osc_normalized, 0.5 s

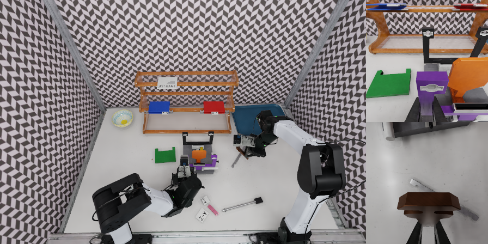R 350 -223 75, 1 35 -94, 99 -15 -5, 17. L 296 71 93, 97 -1 -26, -1 -100 0, 16. Camera -104 64 875, 64 1 -77, -1 -100 -2

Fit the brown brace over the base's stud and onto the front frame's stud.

[0.126, 0.302, -0.009, 0.497, -0.139, 0.110, 1.00, 0.000, 0.000, 0.000, 0.000, 0.000, 0.000, 1.00]
